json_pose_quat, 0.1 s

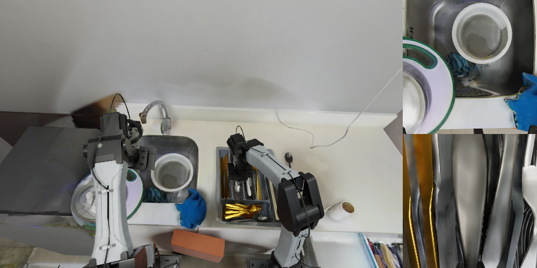R 332 -96 68, 2 0 -100, 3 -100 0, 10. L 274 277 293, 43 -1 -90, 0 -100 1, 92. Camera -69 72 877, 63 0 -78, 3 -100 3
{"right": {"position": [0.332, -0.096, 0.068], "rotation": [0.001, -1.000, -0.016, -0.008], "gripper": 0.010}, "left": {"position": [0.274, 0.277, 0.293], "rotation": [0.006, 0.975, 0.000, 0.220], "gripper": 0.092}}

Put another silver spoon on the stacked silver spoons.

{"right": {"rotation": [0.000, -1.000, -0.018, -0.008], "gripper": 0.023}, "left": {"rotation": [0.005, 0.975, 0.000, 0.221]}}
